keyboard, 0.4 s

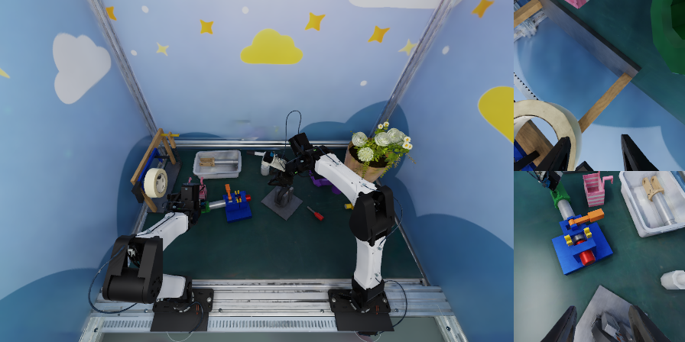R 63 677 543, -69 71 14, 19 -1 98, 47. L -354 742 466, -74 45 51, -4 72 -70, 49. Camera 870, 0 76 65, 100 0 0

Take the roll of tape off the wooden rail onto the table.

L> r2
